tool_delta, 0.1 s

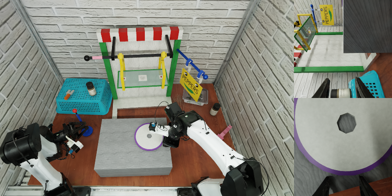R 99 749 333, -28 96 8, 28 0 96, 46. L -322 760 416, 87 0 50, 0 100 0, 39. Camera 903, 1 78 62, 100 -1 0

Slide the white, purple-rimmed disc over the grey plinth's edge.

R504502506500499500501 L500500500500500500501
